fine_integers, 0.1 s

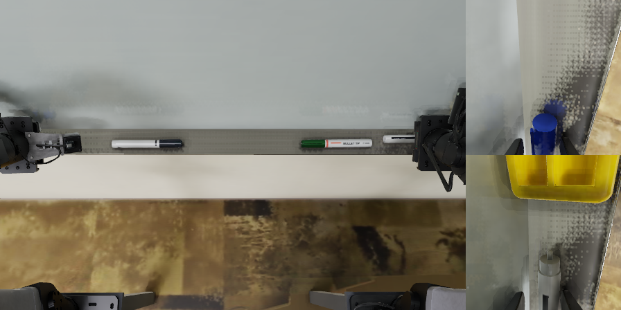R 337 -378 21, 46 -11 -88, -89 -3 -46, 31. L 332 395 21, 46 2 -89, -89 -3 -46, 32. Camera 62 9 787, 29 -1 -96, 0 -100 1
33671,-37839,2079,-19921,19965,-6099,3115,33203,39454,2056,-19835,19161,-4641,3201

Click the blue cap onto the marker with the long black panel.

33551,-37749,1671,-19917,19996,-5965,2412,33308,39432,1672,-19916,19217,-4618,2444
